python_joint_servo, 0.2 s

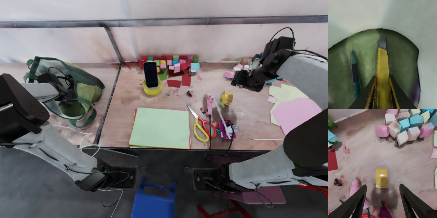R joints -19 102 82 -42 0 1, 417 -374 148, 45 -16 -88, -34 -94 -1, 71. L joints 39 126 82 -14 20 21, 437 508 20, 60 5 -80, 18 -98 8, 28. Camera 56 -1 556, 47 2 -88, 2 -100 -1
right.servo_j([-0.328, 1.784, 1.433, -0.729, 0.005, 0.020])
right.gripper.move(0.071)
left.servo_j([0.678, 2.196, 1.426, -0.247, 0.341, 0.372])
left.gripper.move(0.028)

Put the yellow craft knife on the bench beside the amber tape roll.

right.servo_j([-0.317, 1.775, 1.436, -0.751, -0.043, 0.045])
left.servo_j([0.680, 2.174, 1.424, -0.268, 0.343, 0.373])
left.gripper.move(0.000)
